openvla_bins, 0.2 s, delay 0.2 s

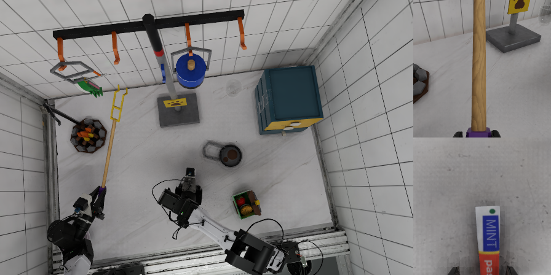R -65 195 1122, 4 -33 94, 100 10 -1, 37. L -386 196 1009, 37 -82 43, 93 37 -9, 20. Camera 1164, 0 -19 -98

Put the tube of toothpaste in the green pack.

128 128 128 128 128 128 99 128 128 128 128 128 128 25
